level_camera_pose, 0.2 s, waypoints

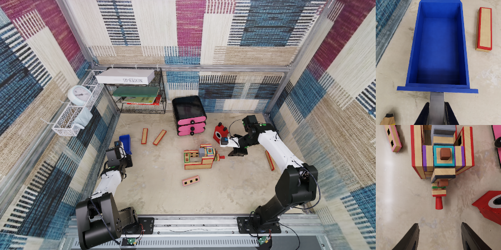R 231 757 434, -48 87 10, -2 -12 99, 53. L -354 835 423, -18 72 67, 97 1 25, 14. Camera 911, 1 78 63, 100 -1 0
R558689358452587510498488599053 L411709356482572567597501525014

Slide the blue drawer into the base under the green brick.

R558689358452587510498488599054 L418698355498580559600506495000
